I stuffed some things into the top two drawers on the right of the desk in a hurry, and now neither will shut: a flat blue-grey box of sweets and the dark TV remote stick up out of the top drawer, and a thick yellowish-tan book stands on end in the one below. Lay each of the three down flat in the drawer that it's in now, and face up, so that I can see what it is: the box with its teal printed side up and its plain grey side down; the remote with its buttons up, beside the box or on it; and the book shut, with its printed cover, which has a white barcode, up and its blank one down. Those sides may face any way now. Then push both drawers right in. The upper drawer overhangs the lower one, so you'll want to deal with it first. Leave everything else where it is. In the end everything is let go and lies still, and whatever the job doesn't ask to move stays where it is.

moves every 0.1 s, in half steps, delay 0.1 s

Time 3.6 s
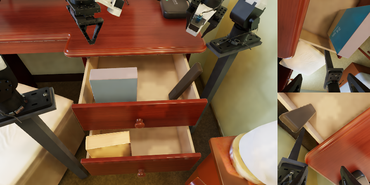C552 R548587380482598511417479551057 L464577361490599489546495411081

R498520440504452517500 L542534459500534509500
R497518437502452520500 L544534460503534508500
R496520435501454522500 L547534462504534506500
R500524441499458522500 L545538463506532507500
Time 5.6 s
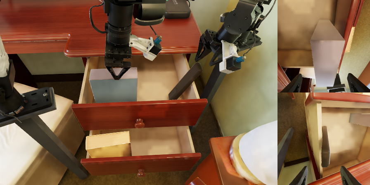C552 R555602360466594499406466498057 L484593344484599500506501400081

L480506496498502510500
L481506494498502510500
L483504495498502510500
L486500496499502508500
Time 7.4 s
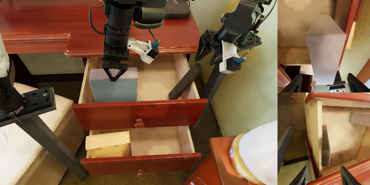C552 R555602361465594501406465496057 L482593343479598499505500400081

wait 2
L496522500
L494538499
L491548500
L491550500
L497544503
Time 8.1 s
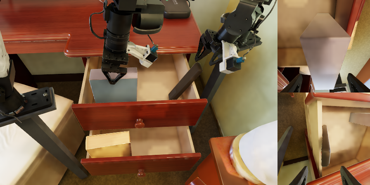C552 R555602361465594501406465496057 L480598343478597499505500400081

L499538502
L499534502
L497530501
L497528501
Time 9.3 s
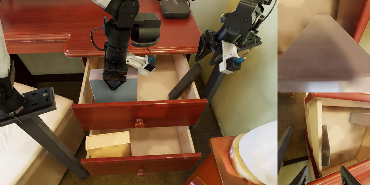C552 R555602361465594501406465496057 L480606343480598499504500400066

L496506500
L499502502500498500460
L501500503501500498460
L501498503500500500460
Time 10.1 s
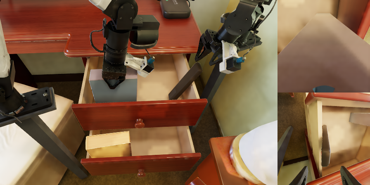C552 R555602361465594501406465496057 L479607343479598500504501400048

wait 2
L501478507506502501490
L499458517514504502490
L504432530529506499490
L511408544542508499490
L523410547553506495490
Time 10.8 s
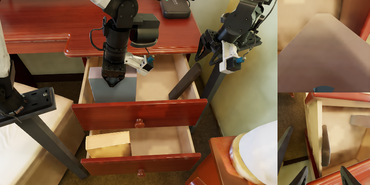C552 R555602361465594501406465496057 L479604346478597507503508400048

L532422542560506493490
L526448535560502493490
L521464533559500495490
L520472535560496491490
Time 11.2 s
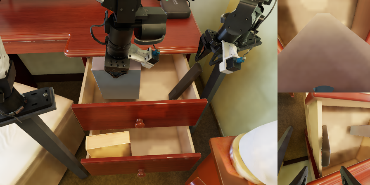C552 R555602361465594501406465496057 L482598348480594527499527404048

L517482536563494490490
L515492535563496490490
L515498535565498491490
L518506538565500491490
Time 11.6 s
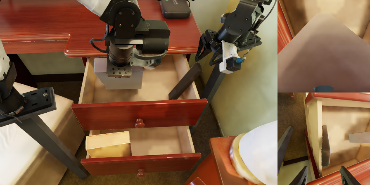C552 R555602361465594501406465496057 L484600349482586549500549413048

L521508542568500490490
L522508553568502488490
L524508561572502486490
L522510575572500486490
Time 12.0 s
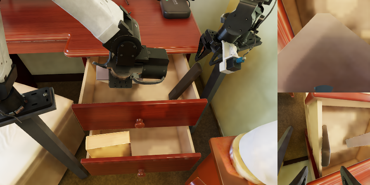C552 R555602361465594501406465496057 L484606352482575563499564423048

L522512584573498484490
L514514589571496487490
L506512592570494489490
L502494580560496491490
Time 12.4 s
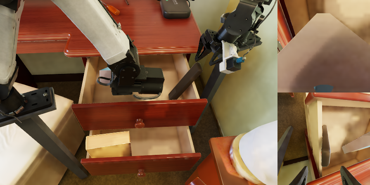C552 R555602361465594501406465496057 L483618361482559578500580440048

L497486571557496494490
L497480562554498497490
L501474553550500500490
L494474543544500504490
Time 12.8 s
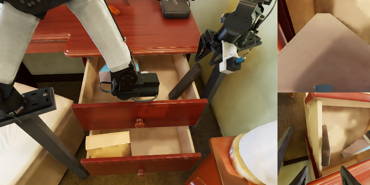C552 R555602361465594501406465496057 L480624368479550584503586450048

L492470538541500507490
L496468533535502504490
L499470532531502505490
L503470528525502502490
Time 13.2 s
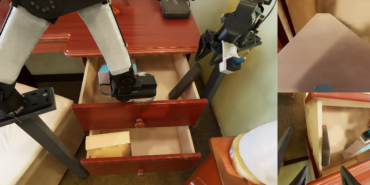C552 R555602361465594501406465496057 L479626370477547585502588452048

L506474527521502503490
L503480523518502504490
L502486520514502504490
L501488518512502503490
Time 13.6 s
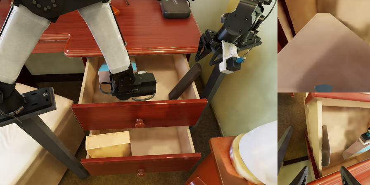C552 R555602361465594501406465496057 L479626372477547585502588452048

L501492513510502502490
L499498508506502501490
L499498508506502501490
L499498508506500501490
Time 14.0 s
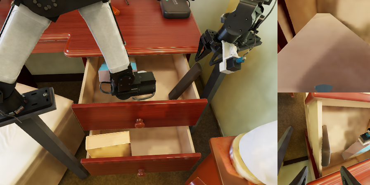C552 R555602361465594501406465496057 L478627373477546586501588452048

L499496506506500501490
L501496507
L501496507
L501496507
L501496507
L499496506
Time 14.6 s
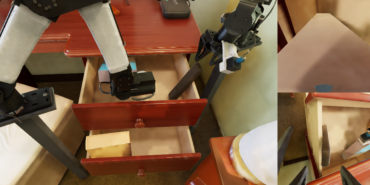C552 R555602361465594501406465496057 L478627373477546586501588453048

L500496504
L500494504
L501494503
L501494503
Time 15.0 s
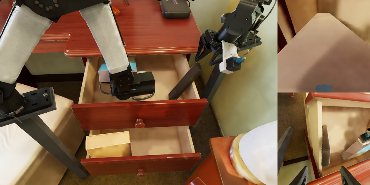C552 R555602361465594501406465496057 L478627374477546586501588453048

L501494503
L501494503
L501494503
L501494503
L502494501
L501494503
L501494503
L500494500
L500494500
L500494500
L500494500
L500496500
L502496501
L502496501
L502496501
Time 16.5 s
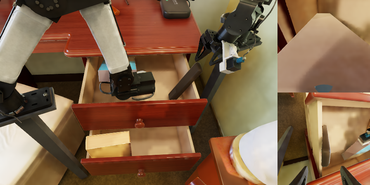C552 R555602361465594501406465496057 L478627374477545586500589454048

L502496501
hold
hold
hold
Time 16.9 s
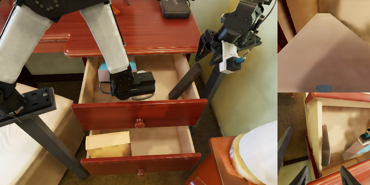C552 R555602361465594501406465496057 L478627374477544587500589454048

hold
L501506498495500498514
L502514496487500499512
L501522494479500497529
L502534490471500496517
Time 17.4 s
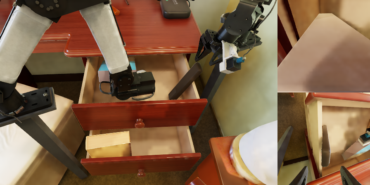C552 R555602361465594501406465496057 L478626374477543587499590456068

L502540490465500496526
L504544491460500496518
L505560485455500493509
L508570477450500494500
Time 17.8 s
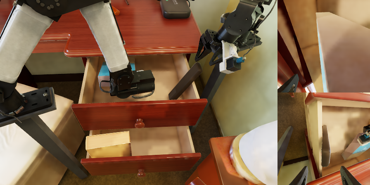C552 R555602361465594501406465496057 L477628375475548584499587450094

L511580470449502493500
L511588465447502492500
L507592464448502495500
L503590462450502495500
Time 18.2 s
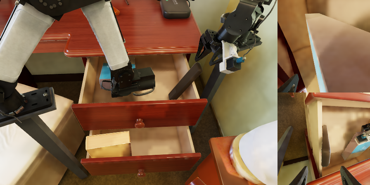C552 R555602361465594501406465496057 L478634374476558578502581441094

L503580464451504496500
L502574466454504495500
L502566466458504497500
L502562466462504497500
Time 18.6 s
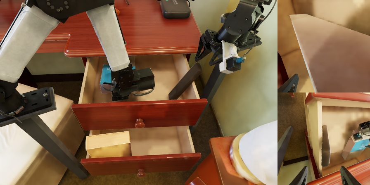C552 R555602361465594501406465496057 L478639373476565572502575434094

L504556467464504497500
L503554469464502497500
L503550464462502497500
L501548459460502498500
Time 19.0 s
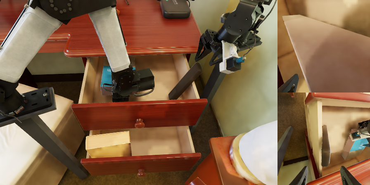C552 R555602361465594501406465496057 L479642373477568570503572431094

L498544455460502498500
L498540455459502499500
L498534455459502499500
L498530455461502500500
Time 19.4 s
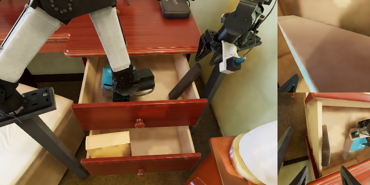C552 R555602361465594501406465496057 L479643371477571566503568427094

L499526458461502498500
L501520459463502499500
L502518461466502498500
L504516465469502497500
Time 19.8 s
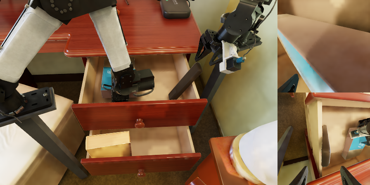C552 R555602361465594501406465496057 L478644369476574563502565424094

L505514467470502493500
L507514468472502494500
L508514471472502494500
L507514470472502494500
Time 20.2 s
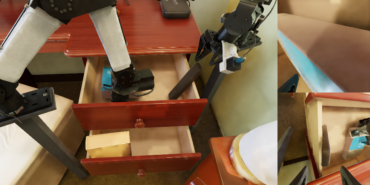C552 R555602361465594501406465496057 L478644369475575562501564423094

L508514473475502493500
L507514475478502495500
L501516477482500496500
L500516480486500498500
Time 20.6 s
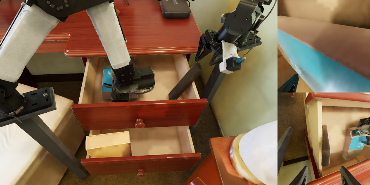C552 R555602361465594501406465496057 L479644367477579556502558419094

L499512487490500498500
L499508493494500499500
L499508493
L498506495
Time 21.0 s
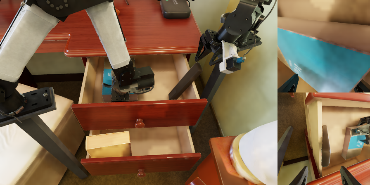C552 R555602361465594501406465496057 L479645366478581554502556417094

L499504497
L498504499
hold
hold
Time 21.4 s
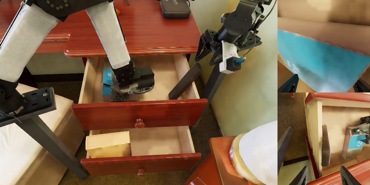C552 R555602361465594501406465496057 L479646365478582553502554416094

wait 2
R494516499 L497482497
R487532499 L499462493
R480548500 L500456485496500500500
R476554500 L509454480490502498500
R474546495 L508450473483502499500
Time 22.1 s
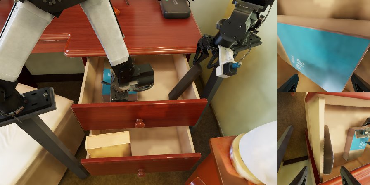C552 R554608361466594502406467495057 L479641365478582552502554416094

R475538491494498504500 L504444467480502502500
R479526489493498506495 L497428468480496502500
R484520493494500504495 L492416473482490501500
R487512494 L494430480487490501500
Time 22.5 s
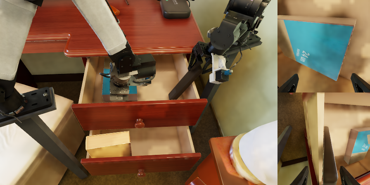C552 R551614361465594501406465495053 L479631361478587544504546411094

R492508499497500501485 L494430473488488497500
R497506501497500501485 L491428466488488497500
R500506504500500500492 L492418459489486495500
R501506507500502500461 L495418447488488493500
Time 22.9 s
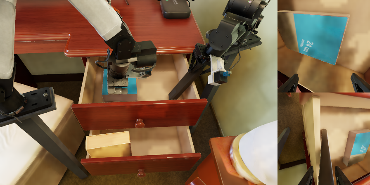C552 R550614360464593500407464495039 L478621359478589539508541409094

R501504507501502498462 L496422435485490494500
R502504505501502498484 L493432427483490495500
R507506510503500497483 L484440421479490497491
R505506509503500497483 L480446417478492499491
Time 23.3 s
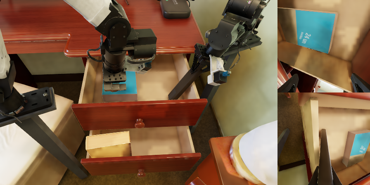C552 R550614359464593499407464496017 L478610350481593532513535407092

R505506509 L477450413480492500495
R505504509 L473454412480494502495
R505504509 L468456409479492504495
R505504509 L462460412478492506500
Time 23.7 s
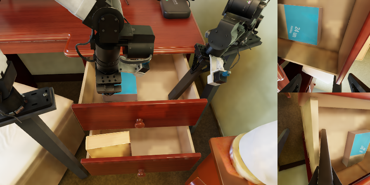C552 R549614359464593499407464496017 L475603338482595524514526405082

R501500507503504499490 L458460412477492507500
R495496507500508500490 L455460413477494507500
R491490505500510500490 L453460412477494507500
R484482502497518501490 L451458413479494508500
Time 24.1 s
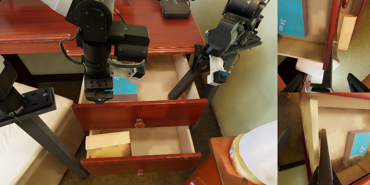C552 R549614360464593499407464497017 L471596324481597512514515402081

R477474497495524502490 L448458414479494508500
R473468492493526506490 L451460422481494509500
R465458485487534505490 L455460428482498505500
R456450481482544505490 L459460434483502504500
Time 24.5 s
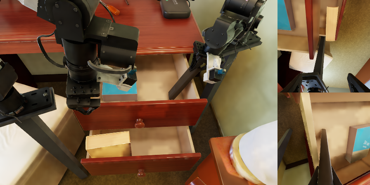C552 R549613361466594502406466506017 L466591313481598504513507401081

R456452481480550502490 L470470454488500503500
R462458481478550499490 L479482473492498503500
R476470485480548496490 L488492488496496505500
R480474487481548494490 L492494492
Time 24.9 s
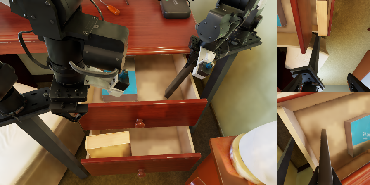C552 R544608361468595504410469532017 L463587307481598499512502401081

R478476486481550494490 L493494495
R476474485481550494490 L493494495
R475474482480550496490 L495496496
R475474482479550497490 L499496497
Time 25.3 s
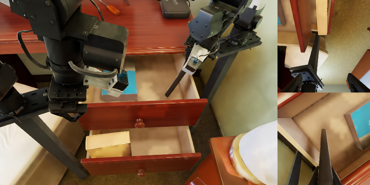C552 R542607361475597504419477554017 L462587307480598499513501401081

R474476484479548497490 L502496496
R472476484481546498490 L503496497
R470476483483540499490 L503498497
R470476483486532503490
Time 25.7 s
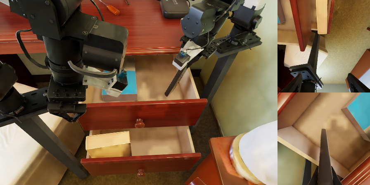C552 R541606361480598503431483570017 L462586307479598499513501401081

R474478484489522504490
R479480484491512505490
R480482485493506506490
R479482484494504508490
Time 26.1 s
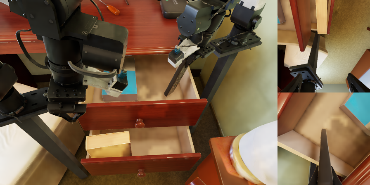C552 R540605361482598503438486577017 L462586307479598499513501401081

R479480484494504508490
R479480484494504508490
R480482485495502507490
R487488490498502505490
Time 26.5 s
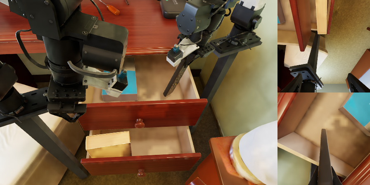C552 R538604359480598501439487578017 L462586306479598499513501401081

R493494495
hold
hold
hold
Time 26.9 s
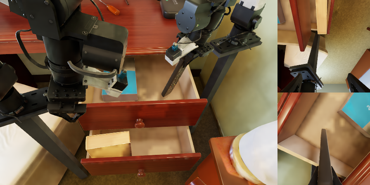C552 R537603359479598501440487579017 L462586306479598499513501401081

R492496499497508503490
R488492497491516505490
R484492493487526505490
R482490492484534506490
R481488489480540506490
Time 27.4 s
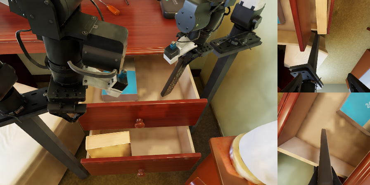C552 R536603359478598500446488584017 L462586306480598499513501401081

R480488487478544506490
R480488487476544505490
R480486487476542505490
R480486487474542504490
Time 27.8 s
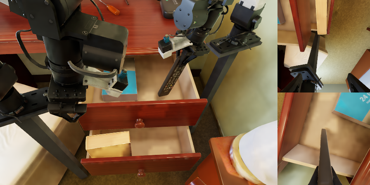C552 R534602358476597497468495594017 L462586306480598498513501401081

R480486487475540502490
R480484487474540504490
R479482484474540504490
R479484484474540504490
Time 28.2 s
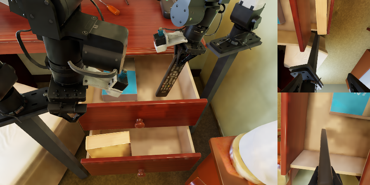C552 R532602358476597494485502599017 L462586306480598498513501401081

R479482484474540504490
R474480484475540507490
R474480484475540507490
R471478485474540508490
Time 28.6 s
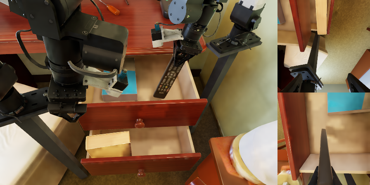C552 R531601357474596491505511599017 L462586306480598498513501401081

R469478486473540508490
R467476486472540510490
R465474485474540510490
R463472484473538512490
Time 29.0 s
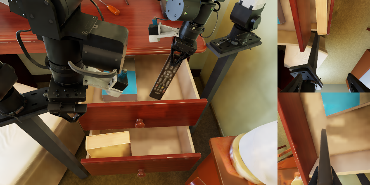C552 R527600357470595488526520594017 L462586306480598498513501401081

R461470485472538514490
R456470485473538517490
R455468487472538518490
R453468488473538521490
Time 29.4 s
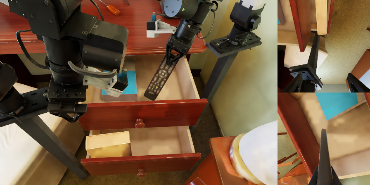C552 R523599356465592485542530585017 L462586306480598498513501401081

R451468492473540521490
R450472495475540522490
R451476498477540523490
R447480501478540525490
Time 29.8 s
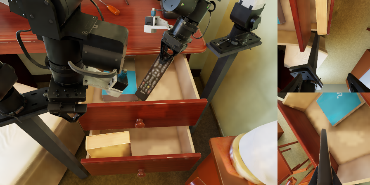C552 R518596354457588482554541574017 L462586306480598498513501401081

R448484504478540525490
R448490504480540526490
R446494503479540528490
R445498502480538531490
